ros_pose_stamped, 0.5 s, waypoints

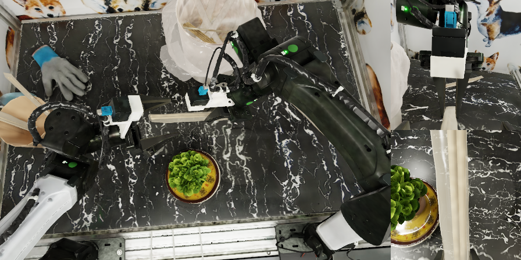R 311 -40 191, -16 64 -75, 98 21 -2, 20. L 288 48 256, 20 -98 -4, -98 -20 6, 76. Camera 136 0 746, 24 -1 -97, -7 -100 -1
right_pose: {position: {x: 0.3108, y: -0.0398, z: 0.1909}, orientation: {x: -0.589, y: -0.726, z: -0.215, w: 0.282}}
right_gripper: {position: 0.0200}
left_pose: {position: {x: 0.2883, y: 0.0476, z: 0.2557}, orientation: {x: 0.570, y: -0.440, z: 0.524, w: 0.455}}
left_gripper: {position: 0.0757}

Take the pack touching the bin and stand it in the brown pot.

right_pose: {position: {x: 0.3109, y: -0.0397, z: 0.1908}, orientation: {x: -0.589, y: -0.727, z: -0.214, w: 0.282}}
right_gripper: {position: 0.0003}
left_pose: {position: {x: 0.2927, y: 0.0469, z: 0.2671}, orientation: {x: 0.556, y: -0.442, z: 0.542, w: 0.448}}
